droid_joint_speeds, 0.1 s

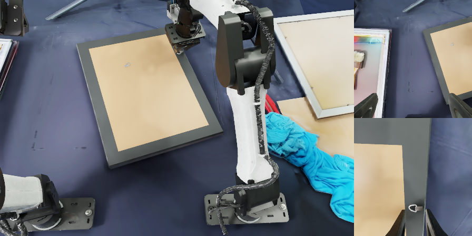R joints 16 137 117 -62 -1 -3, 479 -93 42, 13 5 -99, 33 -94 0, 28. L joints 13 77 98 -83 6 11, 277 276 319, 49 0 -87, 1 -100 0, 94. Camera -122 1 721, 46 -9 -88, -4 -100 8

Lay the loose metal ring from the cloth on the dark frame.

[0.00, 0.03, 0.05, -0.02, 0.00, -0.01, 0.72, 0.00, 0.00, 0.00, 0.00, 0.00, 0.00, 0.00]
